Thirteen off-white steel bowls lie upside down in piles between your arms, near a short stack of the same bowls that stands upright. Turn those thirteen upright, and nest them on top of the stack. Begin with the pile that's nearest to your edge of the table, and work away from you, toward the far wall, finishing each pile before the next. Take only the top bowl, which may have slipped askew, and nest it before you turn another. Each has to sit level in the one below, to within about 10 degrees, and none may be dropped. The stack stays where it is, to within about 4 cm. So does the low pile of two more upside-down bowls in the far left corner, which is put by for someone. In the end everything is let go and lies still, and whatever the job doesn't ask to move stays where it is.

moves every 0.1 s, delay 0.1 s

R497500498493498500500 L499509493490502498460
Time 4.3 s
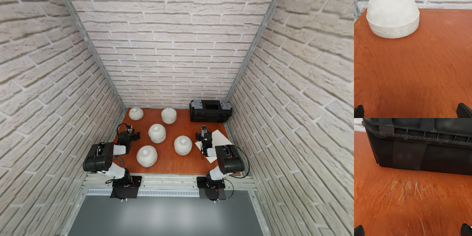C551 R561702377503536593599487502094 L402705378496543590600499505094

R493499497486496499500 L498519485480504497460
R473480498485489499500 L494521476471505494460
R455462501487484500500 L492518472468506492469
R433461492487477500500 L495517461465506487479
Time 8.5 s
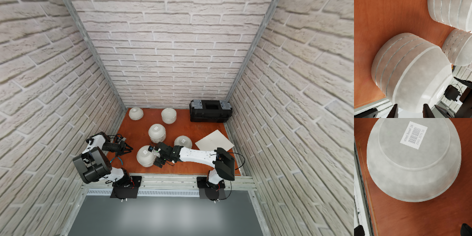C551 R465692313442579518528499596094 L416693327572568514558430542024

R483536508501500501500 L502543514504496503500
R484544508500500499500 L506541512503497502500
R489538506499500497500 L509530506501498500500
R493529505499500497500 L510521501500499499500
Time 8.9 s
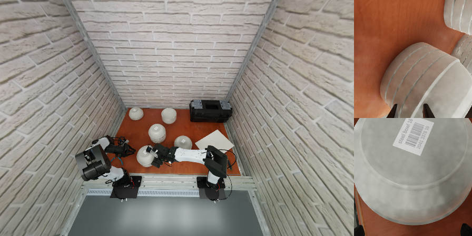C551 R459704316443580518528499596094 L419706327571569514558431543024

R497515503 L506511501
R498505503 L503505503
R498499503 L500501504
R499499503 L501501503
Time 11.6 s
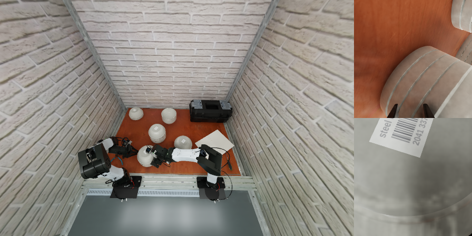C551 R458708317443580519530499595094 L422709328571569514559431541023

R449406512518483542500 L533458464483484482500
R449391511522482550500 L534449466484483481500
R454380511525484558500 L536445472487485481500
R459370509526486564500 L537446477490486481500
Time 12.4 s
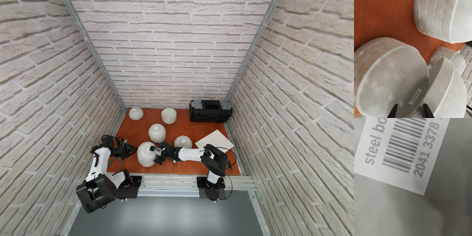C551 R459703322424563518520495598094 L428687327565565539545425549023

R487359502526487572500 L528466498499492486500
R492361502526487572500 L527466500500492487500
R500359501526487573500 L527471503499492487500
R507356501526487573500 L526476506498491487500
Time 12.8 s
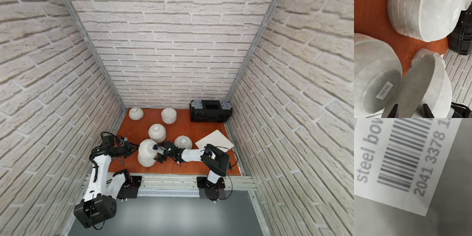C551 R460699325415548521521495598094 L434676329566557549537419545023

R514355501525487572500 L527479509498491485500
R519355501524486571500 L526482511499490485500
R524356501523486569500 L524487513498489485500
R527357502522486567500 L522491515496488485500
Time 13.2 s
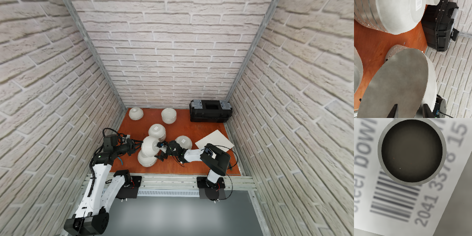C551 R461694328408532522522498597094 L445665331572542555523410538024

R530353503522485565500 L520496517495487485500
R533350504522485563500 L518501519493486485500
R536345503523484561500 L517511522490485486500
R539340503523485559500 L517520525487484487500
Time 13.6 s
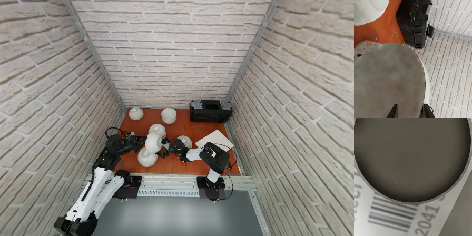C551 R464686332403514519520505598094 L454655336575523561504405531024

R541342501523485554500 L518527525486484488500
R543346499522486550500 L519535524484484489500
R539354495523488545500 L521544519482486492500
R533361494523491540500 L523553515480489495500
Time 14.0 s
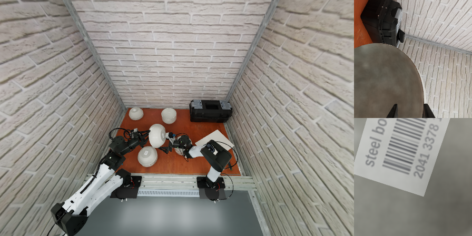C551 R471674336400496509508517598094 L460645343570501572478405522025

R527367495526496536500 L524565508478494502500
R524370497529500535500 L525576502475499508500
R521377495531503533500 L521582498474503513500
R518382494532505532500 L517588495473506517500
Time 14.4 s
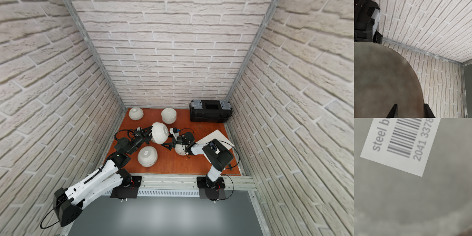C551 R475668338400491503501524597094 L464639346562488577462409517025

R517386493532506532500 L515591493472507519500
R516388493533507531500 L515593492472508520500
R516390493533507531500 L516594492472509521500
R516390493533507531500 L517595491472509521500
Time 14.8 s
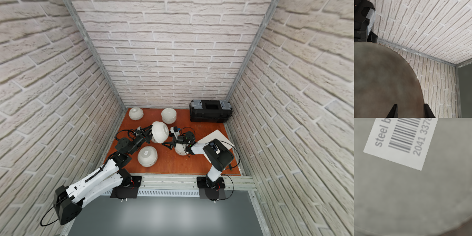C551 R475666338401490503501525597094 L464639346561487578460410516025

R516391493533507531500 L517595491472509521500
R516391493533507531500 L517595492472509521500
R515392493533507530500 L517595492472509522500
R515392493533507530500 L517596492472509522500
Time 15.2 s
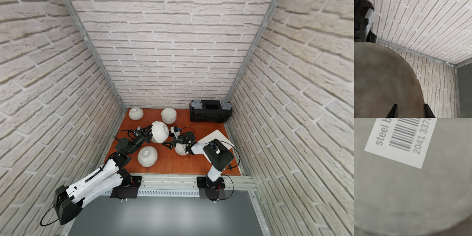C551 R475666338401489503500525597094 L464638346561486578459410516025

R515393493533507530500 L517596492472510522500
R515393493533507530500 L517596492472510522500
R515393493533507530500 L516594492471510522475
R515393493533507530500 L515592492470510522475
R515392493533508530500 L517596492469511523490
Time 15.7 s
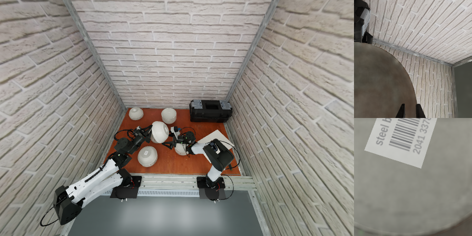C551 R475665338401489502499525597094 L463636347559483579458410512004

R515393493533508530500 L518598491468512523500
R513410496529507525500 L513565496479508515500
R512428498525506521500 L507532500489504508500
R513448500520506516500 L501500498500502503497
